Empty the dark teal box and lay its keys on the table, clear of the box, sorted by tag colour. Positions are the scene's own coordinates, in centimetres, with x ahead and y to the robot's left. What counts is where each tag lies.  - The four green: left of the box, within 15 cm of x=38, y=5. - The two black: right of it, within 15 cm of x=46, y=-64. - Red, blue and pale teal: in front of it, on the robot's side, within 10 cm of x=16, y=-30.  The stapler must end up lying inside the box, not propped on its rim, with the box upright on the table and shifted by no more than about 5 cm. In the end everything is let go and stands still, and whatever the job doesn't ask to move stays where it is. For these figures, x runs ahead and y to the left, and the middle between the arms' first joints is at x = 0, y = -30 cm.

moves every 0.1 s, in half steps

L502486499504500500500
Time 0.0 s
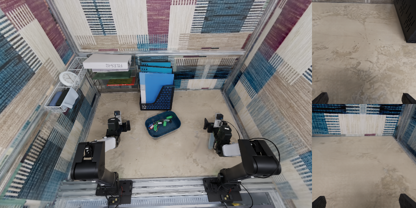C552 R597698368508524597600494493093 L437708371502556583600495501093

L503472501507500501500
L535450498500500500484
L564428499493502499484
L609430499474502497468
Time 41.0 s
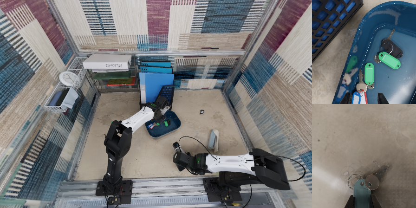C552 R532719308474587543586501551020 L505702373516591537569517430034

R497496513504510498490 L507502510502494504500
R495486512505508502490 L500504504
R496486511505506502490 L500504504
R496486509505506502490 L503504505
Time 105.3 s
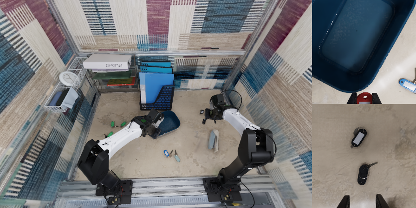C552 R592700374504590544599503486035 L498696338527592529580496440020

R510504444486508507515 L508514355489464483490
R513502415479514511515 L503528364488462490490
R520506376465520515523 L497560392486464507490
R520512352458524519515 L488588414481466521490
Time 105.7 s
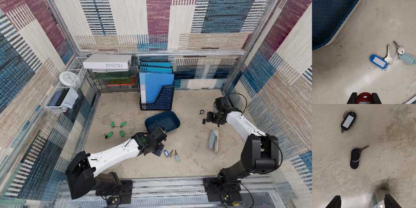C552 R596699363505593538598504479060 L502700316528593525585488449020

R516516349454522521518 L479606450481472534490
R512520353454520521511 L474620471481478543490
R503518385462516517510 L470602486486486538490
R495516411467510514505 L474574493491490531490
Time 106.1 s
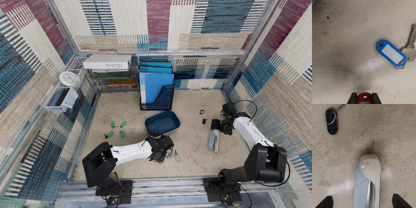C552 R600701345502598522595505468077 L501717310509599514591498458020

R491510442477506512500 L482534500498494519490
R492508462485504510500 L486514503503498510490
R491506473488502508500 L488502504504500507490
R491504478490502507500 L487500502505500506490
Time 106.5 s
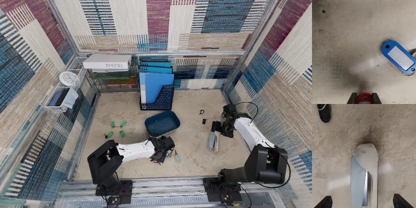C552 R599701342500599517594506466078 L500720310506599513592500460020

R491504482492502506500 L485500501504500507490
R491504482492502506500 L485500501504500507490
R493504486494502505500 L487500500504500507490
R496502488 L487502497503500505490
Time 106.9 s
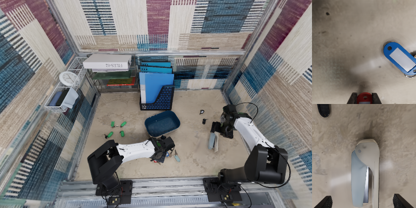C552 R598702340498599514594507466078 L500720310505599515592502460020

R499502494 L489502496
L492502497
L491502496
L493502495
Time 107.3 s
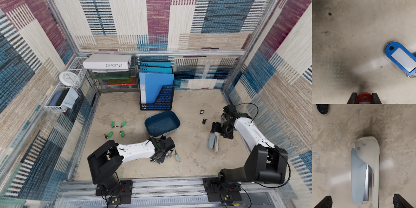C552 R598702339497599513593507465078 L499720310503599515592503460020

L494502496
L496500497
hold
hold
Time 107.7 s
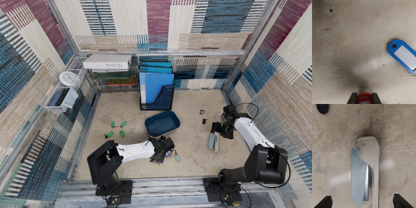C552 R598702339497599513593507465078 L499720310503599515592503460020

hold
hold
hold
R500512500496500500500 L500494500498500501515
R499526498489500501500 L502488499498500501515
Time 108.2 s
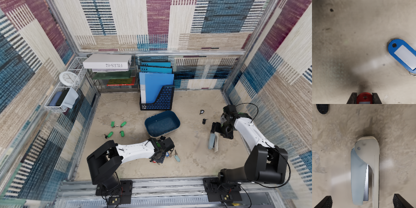C552 R598702339497599513593507465078 L499720310503599515592503460021

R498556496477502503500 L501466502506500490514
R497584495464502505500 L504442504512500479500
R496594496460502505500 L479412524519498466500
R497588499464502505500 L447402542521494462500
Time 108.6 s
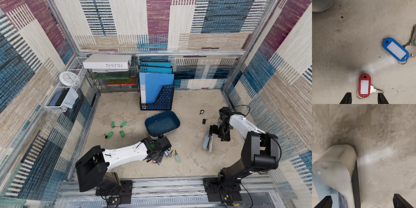C552 R598713337494600495593504463078 L496710311514597522592496461034

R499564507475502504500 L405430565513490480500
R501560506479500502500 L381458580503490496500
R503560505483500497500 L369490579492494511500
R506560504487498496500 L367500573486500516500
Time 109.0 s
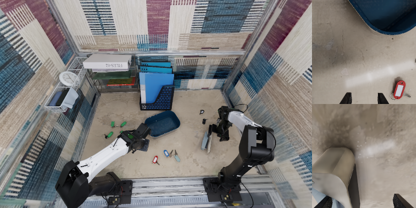C552 R597714337489599487592505461078 L475702325513595528597494476034

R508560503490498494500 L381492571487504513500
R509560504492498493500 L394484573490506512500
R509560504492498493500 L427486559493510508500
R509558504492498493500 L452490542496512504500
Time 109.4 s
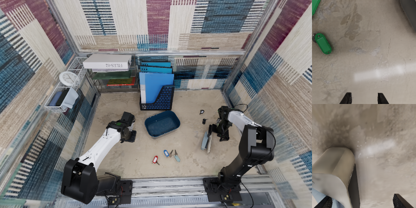C552 R597714337489599487592505461078 L456701335504597523598500482034

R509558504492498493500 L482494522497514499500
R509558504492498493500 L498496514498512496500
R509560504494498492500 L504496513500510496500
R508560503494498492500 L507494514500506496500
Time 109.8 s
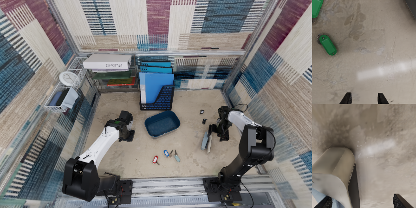C552 R597714337489598487592505461078 L454701335504598522598501478034

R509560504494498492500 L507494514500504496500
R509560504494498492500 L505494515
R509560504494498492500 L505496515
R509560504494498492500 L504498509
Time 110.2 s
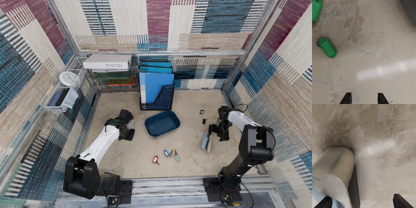C552 R597714337489598487592505461078 L455700337506598521597499477034

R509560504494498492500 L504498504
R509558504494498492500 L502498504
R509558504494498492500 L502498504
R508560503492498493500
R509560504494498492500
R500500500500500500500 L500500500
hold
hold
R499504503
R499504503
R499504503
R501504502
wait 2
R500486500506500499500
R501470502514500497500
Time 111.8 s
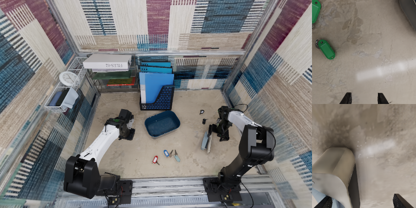C552 R597714337489599488592505461078 L455700337507597522597499476034

R495424503527502496500
R487382504536502495500
R458396501535506498500
R433432496527510500500
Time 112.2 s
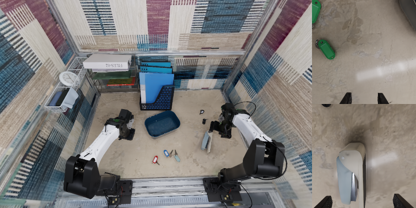C552 R593700339492599508592511462078 L455700337507597522597499476034

R437488491517510503500
R457526490512512501500
R484522499509512500500
R496502513511508499500
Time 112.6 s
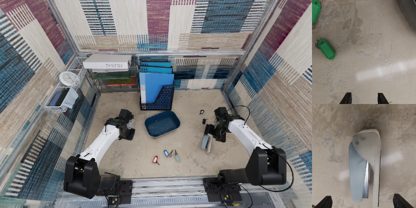C552 R586704336491599510591512460078 L455700337507597522597499476034

R499486521511504499500
R500484513509502500500
R500486509506502499500
R501486506
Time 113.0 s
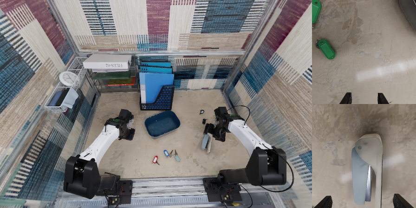C552 R586704337491599513590514459078 L455700337507597522597499476034

R501488506
R500490504
R500492504
R500494504
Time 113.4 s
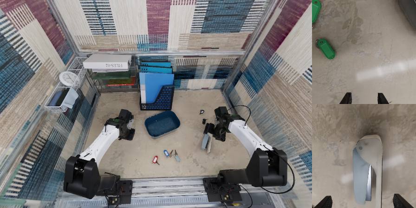C552 R586703338491599515590514458078 L455700337507597521597499476034

R502494504
R500498500
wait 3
R500514496494498501500
R499526494488498499500
R497558490475498499500
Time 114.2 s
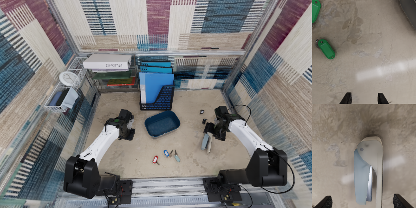C552 R586703338492599514590514458078 L455700337507597521597499476034

R497590486462498499500
R497602486455498500500
R499596489459498498500
R498572496469498500500
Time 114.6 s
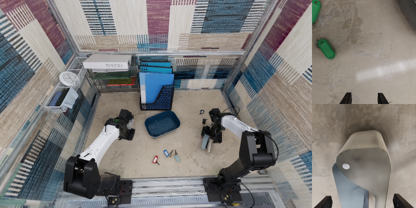C552 R586717336492599492590504457078 L455700337507597521597499476034

R498556501478498500500
R499534498485498501500
R500522496489500501500
R499514494494500501500
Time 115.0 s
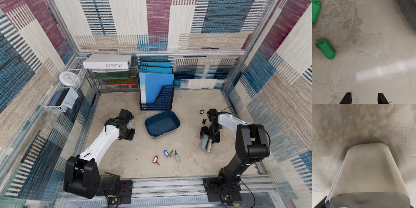C552 R586721337492599487590501457078 L455700337507597521597499476034

R499514494494500501500
R500514491494498501500
R500514491491498500500
R500512491494500501500
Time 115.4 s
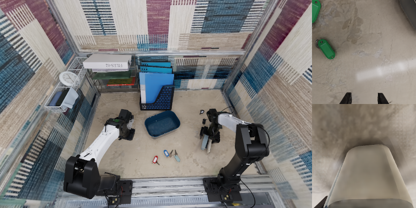C552 R586722337492599486590501457078 L455700337507597521597499476034

R499510494
R500502496
R500502496
R500502496
R498502496
R498502496
R500502496
R500502496
hold
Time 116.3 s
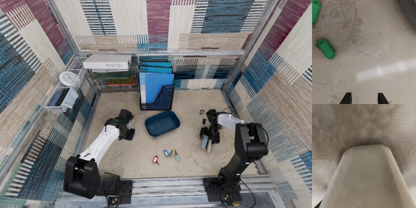C552 R586723336492598484590500457078 L455700337507597521597499476034

hold
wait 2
R500498500504498498500
R500498500507498496500
R501496502518500491500
